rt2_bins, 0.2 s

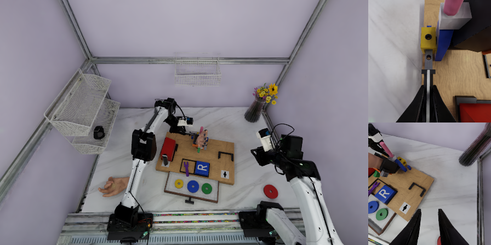R 253 -283 219, 68 22 -70, 31 -95 0, 30. L 459 51 83, -11 -59 -80, -98 21 -1, 16. Camera -119 71 883, 63 -2 -77, -2 -100 1

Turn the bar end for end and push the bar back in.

0 128 128 128 128 128 128 175 127 130 128 128 128 128 255
